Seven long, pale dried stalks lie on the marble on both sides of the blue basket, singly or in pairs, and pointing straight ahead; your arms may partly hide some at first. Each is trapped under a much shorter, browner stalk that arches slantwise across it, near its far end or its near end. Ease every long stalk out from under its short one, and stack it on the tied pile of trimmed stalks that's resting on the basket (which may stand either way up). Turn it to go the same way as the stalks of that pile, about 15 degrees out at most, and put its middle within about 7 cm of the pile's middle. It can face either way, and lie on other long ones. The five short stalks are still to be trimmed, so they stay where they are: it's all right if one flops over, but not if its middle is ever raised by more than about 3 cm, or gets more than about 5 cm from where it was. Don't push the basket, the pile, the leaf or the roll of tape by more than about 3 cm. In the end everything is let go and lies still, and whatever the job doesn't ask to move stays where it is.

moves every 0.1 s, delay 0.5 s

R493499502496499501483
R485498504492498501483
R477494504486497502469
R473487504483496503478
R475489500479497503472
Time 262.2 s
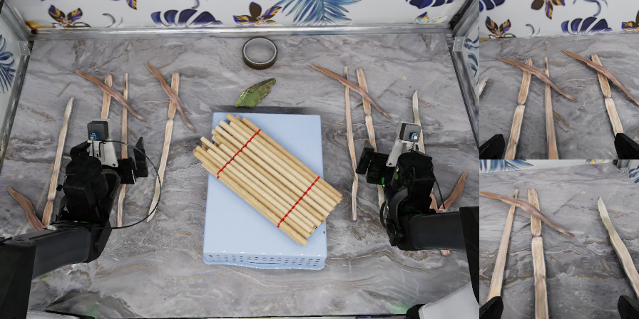C566 R582698349516547587598501482094 L435687347502536593600503497094

R478497495474498502483
R480506496471497501491
R482510499470497501500
R486516506470496501500
R489523509469496501500
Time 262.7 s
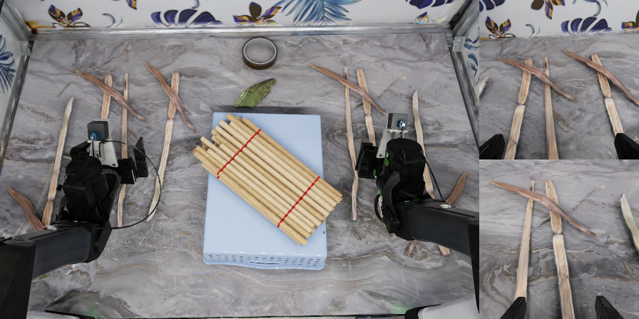C566 R574696351510557582599500488053 L435687347502536593600503497094

R493529507474497501500
R496528503481497500500
R498524498487498500500
R500519498492499500500
R501513501497500500500
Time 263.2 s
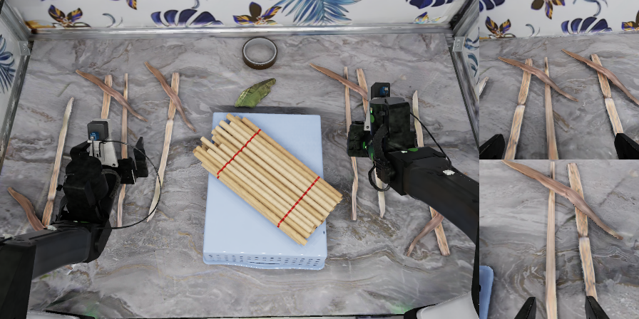C566 R566693357506577563600498493041 L435687347502536593600503497094

R501509504
R501509504
R502510504
R502511503
R502513501
